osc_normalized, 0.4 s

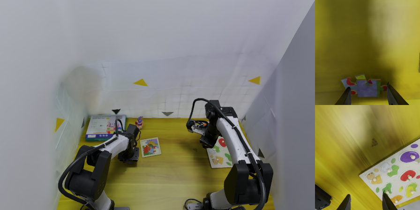R 265 -240 164, 2 0 -100, 82 -57 2, 38. L 253 140 17, 1 -1 -100, -7 -100 1, 44. Camera -77 23 903, 62 -4 -78, -5 -100 2

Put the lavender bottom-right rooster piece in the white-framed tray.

[0.000, 0.000, 0.000, 0.000, 0.000, 0.000, 0.18, 0.002, -0.001, 0.000, 0.000, 0.000, 0.000, 0.04]
